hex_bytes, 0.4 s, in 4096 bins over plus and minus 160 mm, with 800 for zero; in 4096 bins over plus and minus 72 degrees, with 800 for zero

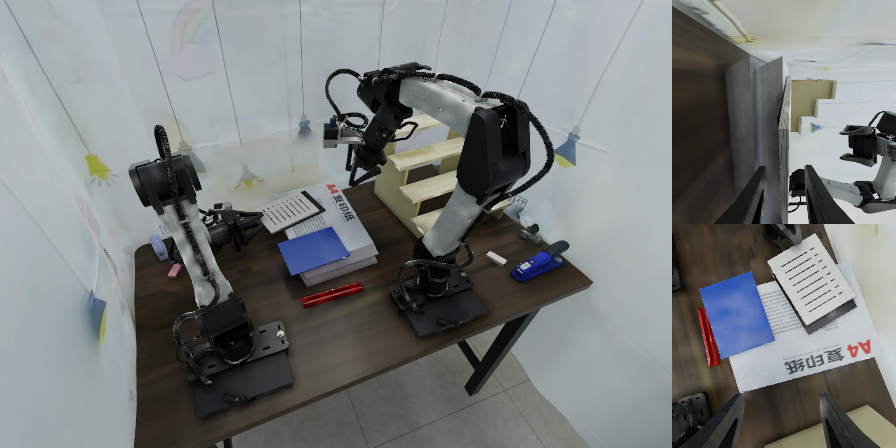R 34 456 660, -49 87 -5, -9 1 100, 60. L -212 603 660, 82 5 57, 3 -100 3, 31. Camera 678, -1 68 73, 100 1 0

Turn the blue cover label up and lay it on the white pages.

8008008008008008005CD76F8316ED8358C57F291C
